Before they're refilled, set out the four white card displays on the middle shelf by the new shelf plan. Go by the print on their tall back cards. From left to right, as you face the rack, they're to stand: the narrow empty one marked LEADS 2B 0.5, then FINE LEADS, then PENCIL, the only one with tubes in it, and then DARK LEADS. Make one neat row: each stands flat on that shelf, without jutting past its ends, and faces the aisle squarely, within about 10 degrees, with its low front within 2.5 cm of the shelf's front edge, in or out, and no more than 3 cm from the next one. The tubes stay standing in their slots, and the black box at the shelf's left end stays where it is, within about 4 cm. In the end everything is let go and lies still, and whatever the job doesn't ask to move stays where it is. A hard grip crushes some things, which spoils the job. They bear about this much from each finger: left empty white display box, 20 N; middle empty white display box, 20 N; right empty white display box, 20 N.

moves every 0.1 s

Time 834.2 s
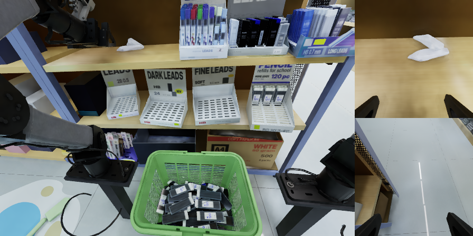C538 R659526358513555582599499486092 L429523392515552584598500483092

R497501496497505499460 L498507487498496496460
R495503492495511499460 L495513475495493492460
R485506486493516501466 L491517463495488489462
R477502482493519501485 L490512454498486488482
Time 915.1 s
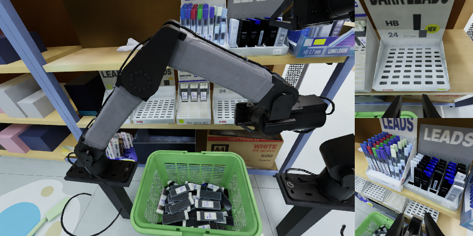C538 R548510345471534589595500531030 L547577357509546589599502489030

L501505497
L501505497
L501505497
L501505498
L501505498
L501505497
L501505497
L501505497
L501505498
L501505498
L501505497
done
